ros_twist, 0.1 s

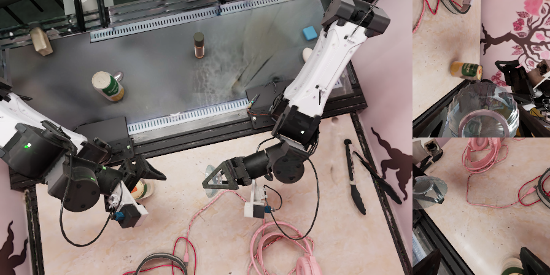R 158 -129 208, 44 62 -65, 62 -73 -28, 91. L 170 29 197, 16 -94 -29, 3 -29 96, 82. Camera 147 13 761, -16 4 -99, 23 97 0

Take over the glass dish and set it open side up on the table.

right_twist: {linear: {x: 0.000, y: 0.048, z: 0.055}, angular: {x: 0.37, y: -0.43, z: 0.42}}
right_gripper: {position: 0.093}
left_twist: {linear: {x: -0.009, y: -0.043, z: 0.041}, angular: {x: -0.34, y: 0.09, z: 0.06}}
left_gripper: {position: 0.077}
